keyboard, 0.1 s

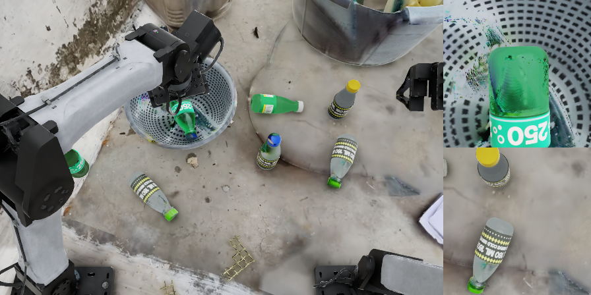R 346 438 295, 0 90 44, 100 1 -1, 95. L -92 611 417, -11 92 39, 95 -2 30, 76. Camera 742, 1 91 41, 100 -1 0

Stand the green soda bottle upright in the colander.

L> d1 f2 w1
